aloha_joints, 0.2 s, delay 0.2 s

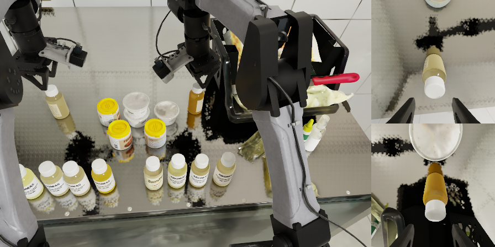R joints 19 133 130 -88 9 -91, 429 -104 126, 3 -14 -99, 94 35 -2, 48. L joints 6 131 128 -87 1 105, 436 280 128, -1 0 -100, -99 15 1, 47. Camera -98 16 580, 63 -12 -77, -11 -99 6
[0.110, 2.283, 2.227, -1.520, 0.011, 1.829, 0.51, 0.340, 2.317, 2.276, -1.531, 0.154, -1.591, 0.52]

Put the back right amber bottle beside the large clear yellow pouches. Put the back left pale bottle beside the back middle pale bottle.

[0.108, 2.265, 2.134, -1.448, 0.008, 1.827, 0.72, 0.336, 2.308, 2.198, -1.465, 0.148, -1.595, 0.72]
